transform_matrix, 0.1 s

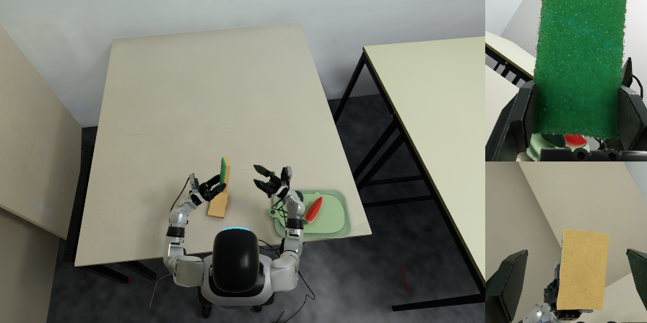R 338 -53 259, 26 79 55, 90 1 -44, 81. L 329 66 216, 47 -79 40, -82 -22 53, 57. Camera -132 -14 1154, 50 1 -87, 4 -100 1
right matrix: 0.352 0.898 0.264 0.338 -0.613 0.008 0.790 -0.053 0.708 -0.440 0.553 0.259; gripper: 0.081
left matrix: 0.328 -0.819 0.471 0.329 0.576 -0.222 -0.787 0.066 0.749 0.530 0.399 0.216; gripper: 0.057

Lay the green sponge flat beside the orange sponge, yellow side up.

right matrix: 0.354 0.899 0.257 0.338 -0.609 0.013 0.793 -0.051 0.710 -0.437 0.552 0.261
left matrix: 0.319 -0.896 0.309 0.326 0.670 -0.018 -0.743 0.020 0.671 0.443 0.594 0.238; gripper: 0.046
